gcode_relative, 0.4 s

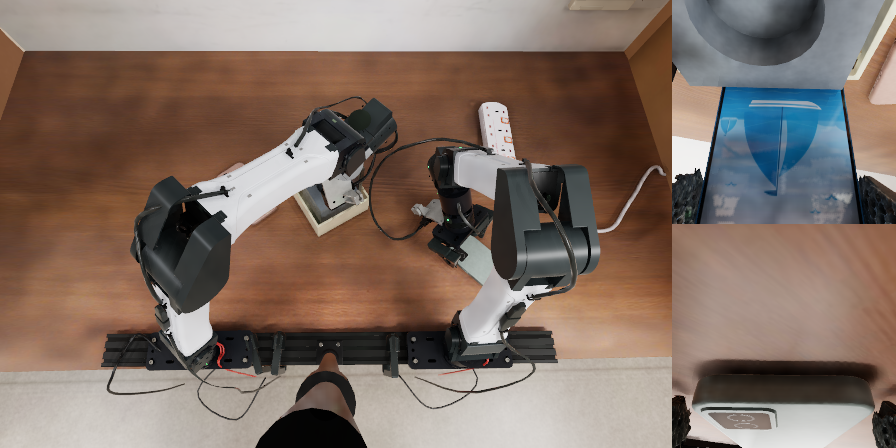R 212 -292 17, -34 -35 -87, 72 -69 0, 90. L 363 35 148, 52 30 -80, -51 86 0, 76. Camera -17 -2 806, 34 -1 -94, 0 -100 1

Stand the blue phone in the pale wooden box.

T1 G91 G1 X0.0 Y0.0 Z0.0 A0.0 B0.0 C0.0 S90.6
T2 G91 G1 X-1.2 Y-1.1 Z0.4 A0.0 B0.0 C0.0 S35.1
